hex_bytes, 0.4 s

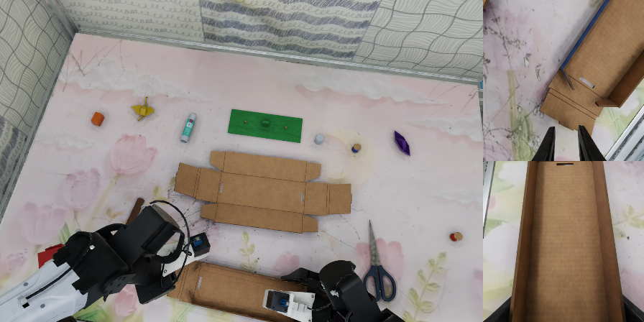R 94 754 -25, -63 76 13, 20 0 98, 85. L -136 711 31, 27 96 -4, 39 -15 -91, 24. Camera 767, 1 94 35, 100 -1 0

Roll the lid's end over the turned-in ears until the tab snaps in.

8008008008008008001057787657D57F88261FFBAE
